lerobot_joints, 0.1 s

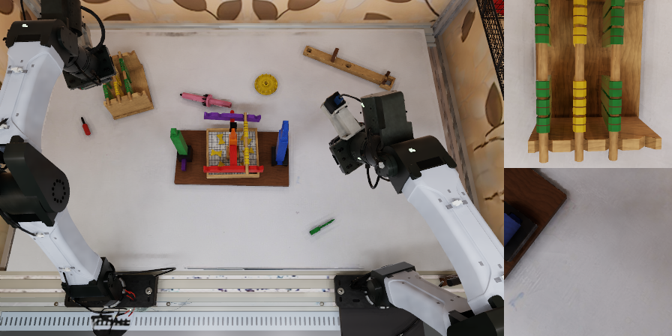R joints 15 73 58 -44 -7 -18, 302 -201 171, 46 26 -85, 57 -82 6, 21. L joints 3 117 110 -64 0 -17, 469 329 166, 33 2 -94, 32 -94 9, 19. Camera 7 -18 856, 33 0 -94, 0 -100 0
{"right_j1.pos": 15.3, "right_j2.pos": 72.8, "right_j3.pos": 58.0, "right_j4.pos": -43.9, "right_j5.pos": -7.3, "right_j6.pos": -18.4, "right_grip.pos": 20, "left_j1.pos": 2.5, "left_j2.pos": 117.0, "left_j3.pos": 110.3, "left_j4.pos": -63.9, "left_j5.pos": -0.4, "left_j6.pos": -16.8, "left_grip.pos": 18}

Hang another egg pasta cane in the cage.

{"right_j1.pos": 15.3, "right_j2.pos": 72.8, "right_j3.pos": 58.0, "right_j4.pos": -43.9, "right_j5.pos": -7.3, "right_j6.pos": -18.4, "right_grip.pos": 21, "left_j1.pos": 3.4, "left_j2.pos": 117.4, "left_j3.pos": 111.7, "left_j4.pos": -63.0, "left_j5.pos": 1.3, "left_j6.pos": -15.3, "left_grip.pos": 18}
